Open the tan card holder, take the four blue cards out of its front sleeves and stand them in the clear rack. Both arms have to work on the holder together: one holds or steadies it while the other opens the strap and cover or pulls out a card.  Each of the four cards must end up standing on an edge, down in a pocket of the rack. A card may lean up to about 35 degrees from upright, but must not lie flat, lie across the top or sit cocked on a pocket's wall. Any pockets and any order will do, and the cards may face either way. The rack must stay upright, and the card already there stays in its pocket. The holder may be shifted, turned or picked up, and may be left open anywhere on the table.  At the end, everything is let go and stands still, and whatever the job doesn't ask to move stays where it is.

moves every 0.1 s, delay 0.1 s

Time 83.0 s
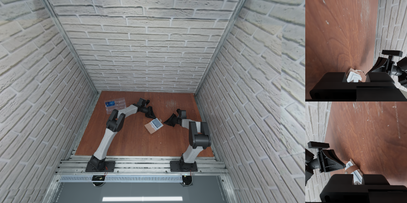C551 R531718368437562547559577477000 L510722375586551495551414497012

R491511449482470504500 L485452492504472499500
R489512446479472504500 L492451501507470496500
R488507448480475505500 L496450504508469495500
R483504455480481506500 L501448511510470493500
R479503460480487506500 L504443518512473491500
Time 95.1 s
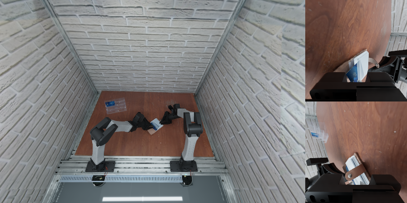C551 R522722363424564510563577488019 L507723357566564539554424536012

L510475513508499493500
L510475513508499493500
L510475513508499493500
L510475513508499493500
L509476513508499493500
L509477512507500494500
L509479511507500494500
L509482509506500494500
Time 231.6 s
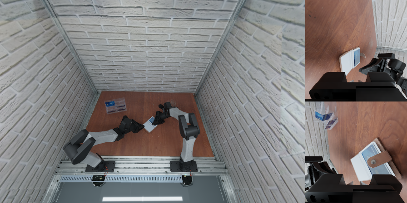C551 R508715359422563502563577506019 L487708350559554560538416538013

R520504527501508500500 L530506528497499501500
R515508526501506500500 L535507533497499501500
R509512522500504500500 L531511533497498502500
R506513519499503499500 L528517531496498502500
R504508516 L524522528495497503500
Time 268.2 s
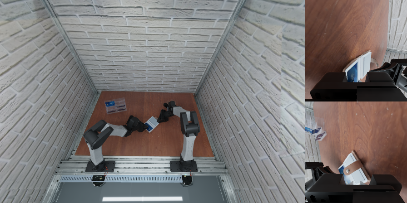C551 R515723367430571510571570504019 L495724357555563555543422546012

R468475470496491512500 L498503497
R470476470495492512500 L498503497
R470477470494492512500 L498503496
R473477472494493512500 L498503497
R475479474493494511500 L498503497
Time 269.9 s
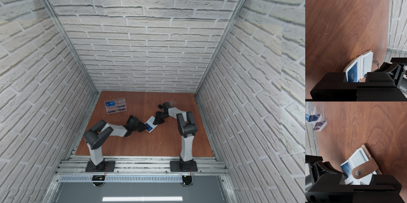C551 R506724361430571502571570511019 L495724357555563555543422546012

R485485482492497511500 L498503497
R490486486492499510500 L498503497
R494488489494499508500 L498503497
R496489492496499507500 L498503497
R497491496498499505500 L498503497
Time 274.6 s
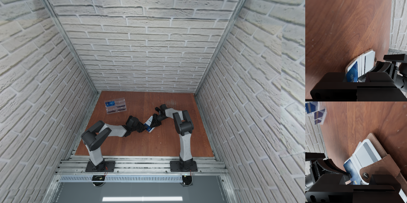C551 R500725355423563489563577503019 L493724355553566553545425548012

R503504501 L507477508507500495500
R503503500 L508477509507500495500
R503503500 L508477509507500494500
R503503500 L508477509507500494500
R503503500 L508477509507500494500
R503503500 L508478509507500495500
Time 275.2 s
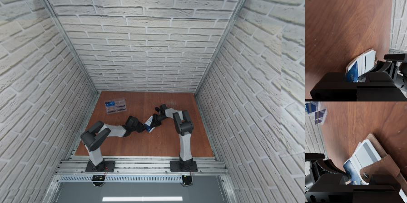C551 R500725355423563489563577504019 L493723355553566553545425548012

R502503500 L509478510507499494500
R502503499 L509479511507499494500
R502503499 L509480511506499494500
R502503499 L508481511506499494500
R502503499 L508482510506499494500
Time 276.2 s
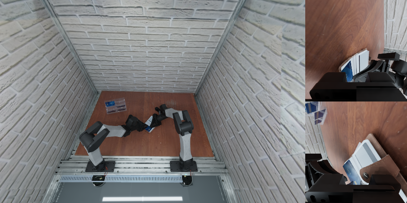C551 R500725355423563490563577504019 L494719357555561557542421544012

R502503499 L502497502
R502503499 L502498502
R502503499 L502499501
R502503499
R502503499 L500502499
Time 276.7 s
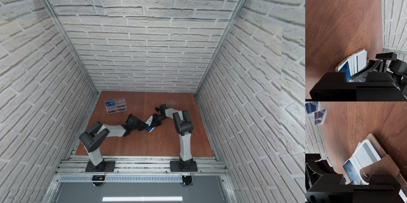C551 R500725355423564490564577504019 L495718358556560558541420543012

R501503499 L499502498
R501503499 L499502499
R501503499 L499502499
R502503499 L499502498
R502503499 L500502498
R502503499 L494501494499500500512
R501503499 L489499490499499500512
R501503499 L485499486499499500505
R502503499 L482502482
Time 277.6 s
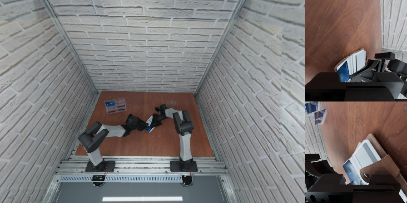C551 R500725355423564490564577504019 L494716357557558558540419542024

R502503499 L483508483497499502500
R502503499 L484510485497499503500
R502503499 L485514487496499503500
R502503499 L485517487496499504500
R501503499 L486521488495499504500
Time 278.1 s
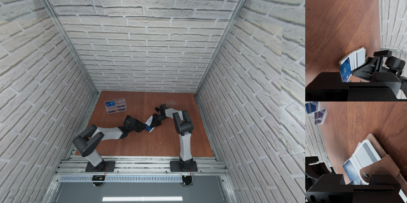C551 R500725355423564490564577504019 L491715353556558558540419543023

R501503499 L488523490495499505500
R501503499 L490522492495499504500
R502503499 L490523493495499505500
R502503499 L490524493494499505500
R502503499 L490527493494499505500
R502503499 L490530493493499506500
R502503499 L490532493493499506500
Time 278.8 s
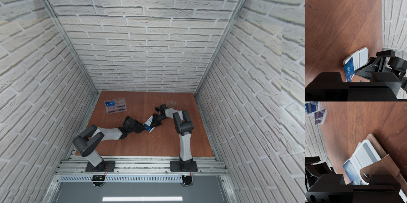C551 R500725355423564490564577504019 L490717352556560557541420544023

R501502499 L491529493493499506500
R501503499 L491524494494499505500
R501503499 L492521495495499504500
R502503499 L492520495495500504500
R502503499 L492520495495500504500
R502503499 L492520495495500504500
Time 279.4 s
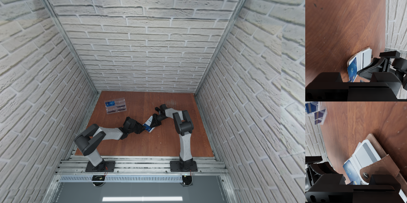C551 R500725355423564490564577504019 L490720352554562556542422546023

R502503499 L493518494496500504500
R502503499 L494512494497500503500
R501503499 L496508494
R501503499 L497507495
R501503499 L497505496
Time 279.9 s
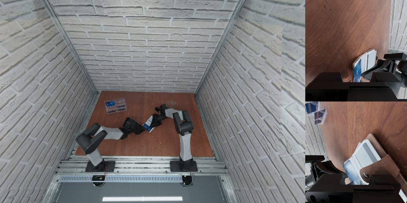C551 R500725355423564490564577504019 L488723351553565555544424548023

R502503499 L498504497
R502503499 L499503498
R502502499
R501502499
R502503499
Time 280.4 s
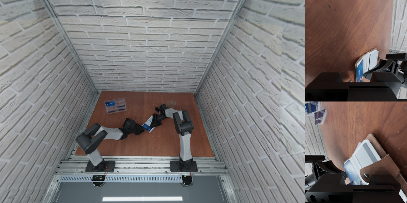C551 R500725355424564490564577504019 L488724350552566554544425549023

R499502496500499499500
R497502494500498499500
R495502492500497499500
R493502490500496499500
R491501488500495499500
R489501486500495499500
R489500486500495499500
R488500484500494499500
R487500483500494499500
R487500483499494499500
R490501484499495499500
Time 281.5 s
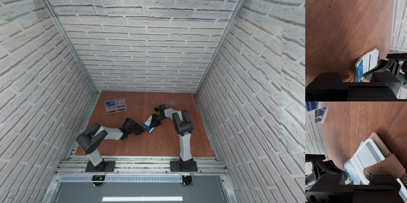C551 R498725354424563489563577507019 L488724350552566554544425549023

R493501485498496499500
R495502485497496498500
R496502485497497498500
R496502485497497498500
R496502485497497498500
R496502485497497498500
R496502485497497498500
R496502485497497498500
R496502485497497498500
R496502485497497498500
R496502485497497498500
R496502485497497498500
R497502485497497498500 L500499501500500500495
R497502485497497498500 L500499501500500500495
R497502485497497498500 L500499500500500500492
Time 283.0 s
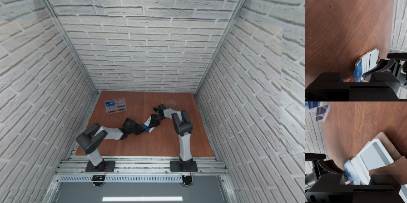C551 R497725354423563488563578508019 L488724350552566554544425549014

R496502485497497498500 L501499500500500500494
R497502485497497498500 L501499500500500500493
R497502485497497498500 L501498501501500499496
R497502485497497498500 L500498501501500499495
R497502486497497498500 L501498501
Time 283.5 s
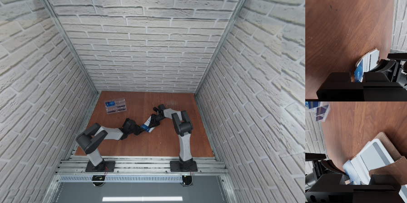C551 R497725354423563489563578508019 L487725350552567554545426550003

R497502485497497498500 L501498501
R497502485497497498500 L501498500
R497502485497497498500 L501498501501500499506
R497502485497497498500 L501498500
R497502485497497498500
R497502485497497498500
R497502485497497498500
R497502485497497498500
R498498485498497498500 L501497501
R499494485499498499500 L501495501
R502488485500499499500 L501492502502500498500
R505483485501499499500 L501489502503500498500
R511476487501502500500 L499485499503500497500
R517469489502503501500 L497483496503500497500
R526462494502507503500 L494478493504500497500
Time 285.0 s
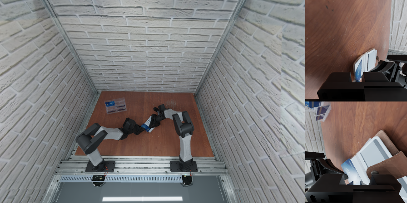C551 R499724352426567492566574512019 L488722351553564556543423547001

R531455502504510505500 L492477491504500497506
R534450508504513508500 L490478489504500497500
R533450509505513509500 L489479488504500497500
R528455506503511509500 L489482489503500497500
R526459503502510508500 L493487493
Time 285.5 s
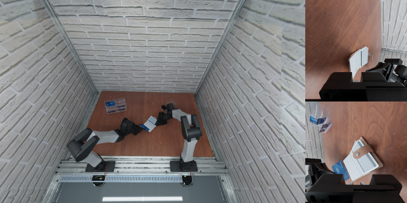C551 R515717359427568511568573506019 L485714347556557559539418542000

R524462500502509508500 L495493496
R521463497502508508500 L496498497
R512465493501505508500 L496500497
R508467492501504508500 L496500497
R506469490500503509500 L496500497
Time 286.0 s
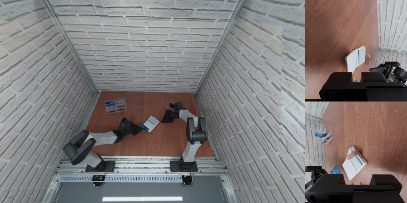C551 R525714363429567523569572500019 L485712347557556560538417541000

R506469489500503509500 L497500497
R506469491500503509500 L498500498
R503469490501502509500 L498502498
R500469489501501509500 L498504498
R500470489501501509500 L498505498
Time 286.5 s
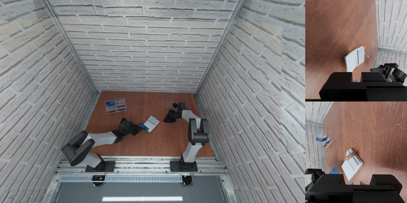C551 R530713364431567527569572497019 L484711347557555561537417541000

R500470490501502509500 L499504498
R499470489500501509500 L499503498
R495471489500500509500 L500502499
R493471489500499509500
R491471489500499509500
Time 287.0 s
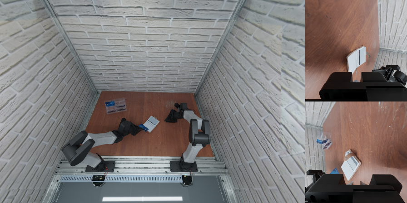C551 R533712365432567530569572495019 L484712347556557560538418542000

R491471489500499509500
R491471489500499509500
R491471489500499509500
R491473490500499509500
R492480491499499508500
R493489493498499507500
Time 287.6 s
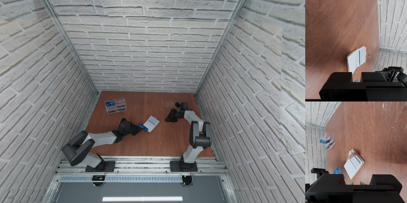C551 R532706363430564531567575497019 L484712347556557560538418542000

R495495495498499505500
R497498497499499503500
R498499499
hold
hold
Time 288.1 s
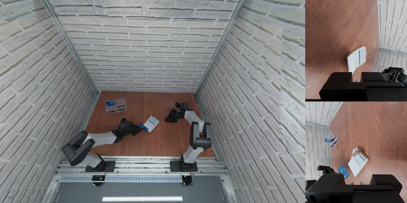C551 R530705361426561529563578496019 L484712347556557560538418542000

R501500502
R501500502
R501500502
R501500502
R501500502
R501500502
R501500502
R501500502 L489489507497495500500
R501500502 L477478513493490501500
R500500502 L466468520489486501500
R500500502 L464457525489484499500
L463460524487484499500
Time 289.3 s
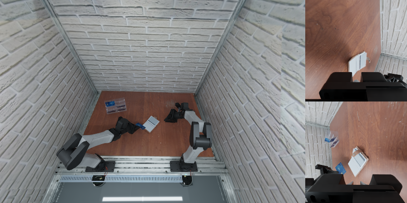C551 R530705361426561529563578496019 L475705353548561563534421551000

L461470518484485500500
R500500502 L460481513481485501500
L461484511482486501500
L472488506486490500500
L472490508487490500500
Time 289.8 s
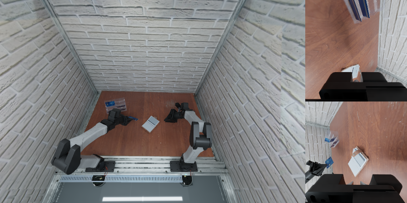C551 R530705361426561529563578496019 L460695362535571562523430568000

L469493511486489499500
L473494511488490499500
L470496513489491499500
L470497512489492499500
L468497514490492499500
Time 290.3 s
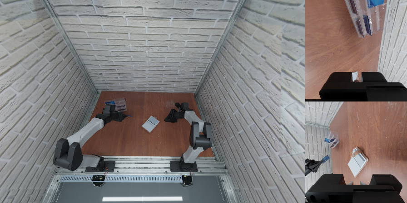C551 R531705362427561529563577496019 L448694367527578556513439578000

L464496516491492500500
L464496515492493500500
L462496516492494500500
L473496511494496500500
L474496511493497500500
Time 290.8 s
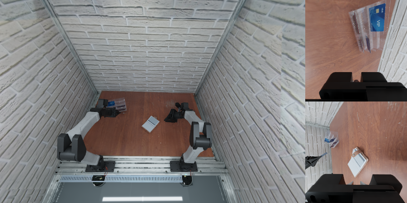C551 R531705362427561529563577496019 L432693375519583552502446584000

L473496511493497499500
L465496516492495499500
L470497512494495500500
L472497512494495500500
L473497513493495500500
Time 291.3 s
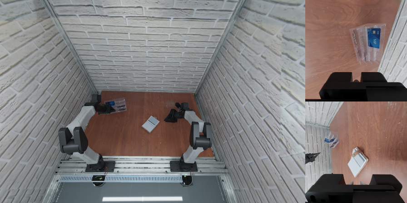C551 R531705362427561529563577496019 L420693381515587547495453588000

L469496517492494500500
L464497521491491500500
L463498521490490500500
L475499514491492501500
L481501514490492501500
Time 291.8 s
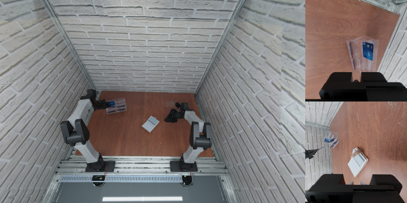C551 R531705362427561529563577496019 L408691391512590542487459590000

L485502514489490501500
L485508518490489501500
L487515516491490502500
L490518509492491502500
L492517508493493502500
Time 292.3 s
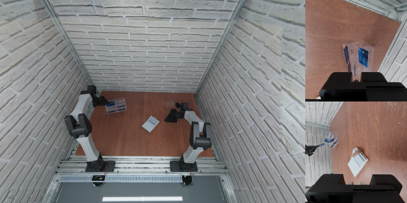C551 R531705362427561529563577496019 L405694397509593535481468593000

L492513508495494502500
L493509509497494502500
L493508508498495502500
L494507508498495503500
L494508509498495503500
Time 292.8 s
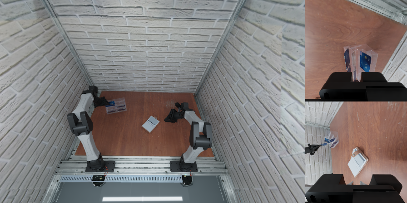C551 R531705362427561529563577496019 L404698399508595531477472593000

L494508510498495503500
L495507508498496502500
L496504506499497502500
L497502504499497502500
L497500504499497502500
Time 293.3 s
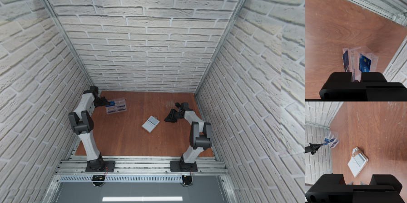C551 R531705362427561529563577496019 L403700401508595530475473593000

L497500503499497502500
L497500503500498502500
L497501502
L499502501
L500502501
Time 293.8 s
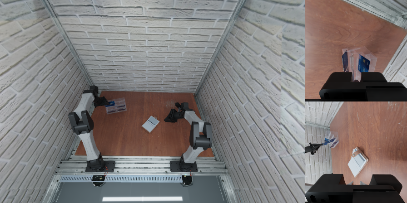C551 R531705362427561529563577496019 L402700401506595530474472593000

hold
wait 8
L501504502499500500500
L502508503
L502514503497500500500
L501518502496500500500
